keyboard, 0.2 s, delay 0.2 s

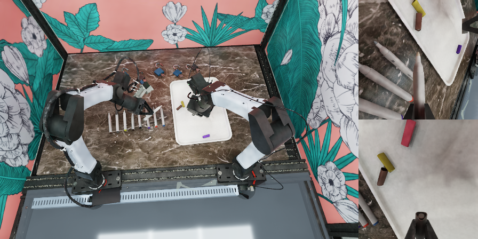R 57 818 470, -22 95 22, 90 28 -34, 11. L -146 814 466, 75 66 -7, 57 -69 -44, 11. Camera 888, -2 88 47, 100 2 0

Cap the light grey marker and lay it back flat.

R> a20 r1 w12 i1 e3 j4 x11 L> r1 x11
